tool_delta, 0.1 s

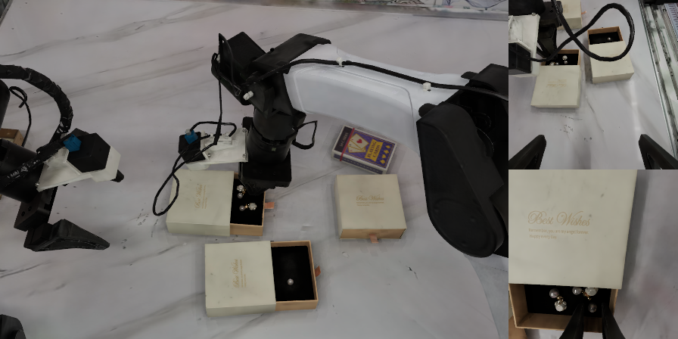R 5 668 419, -17 99 -1, -1 1 100, 19. L -180 576 325, 74 68 -2, -5 2 -100, 92. Camera 707, 0 83 55, 100 -1 0

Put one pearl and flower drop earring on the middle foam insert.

R504495475501499500501 L500500500500500500501
